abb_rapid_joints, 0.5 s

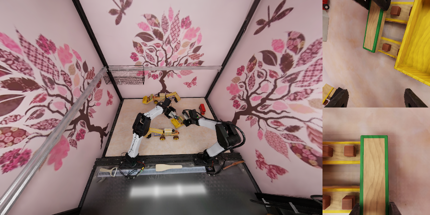R joints 15 92 47 -14 -7 -12, 347 -193 39, 45 24 -86, 47 -88 0, 31. L joints -35 126 103 -33 23 100, 411 -71 100, 19 -61 -77, -53 59 -61, 65. Camera -140 80 871, 64 -3 -77, -4 -100 0
T_ROB_R: MoveAbsJ [14.9,92.2,46.5,-14.4,-6.5,-11.6], vmax, fine, tool0;
T_ROB_R: g_MoveTo 30.8;
T_ROB_L: MoveAbsJ [-34.9,125.6,103.5,-33.2,23.1,100.1], vmax, fine, tool0;
T_ROB_L: g_MoveTo 64.8;

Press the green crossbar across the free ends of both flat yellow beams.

T_ROB_R: MoveAbsJ [14.8,95.3,44.6,-15.1,-5.6,-11.8], vmax, fine, tool0;
T_ROB_R: g_MoveTo 0.0;
T_ROB_L: g_MoveTo 64.5;
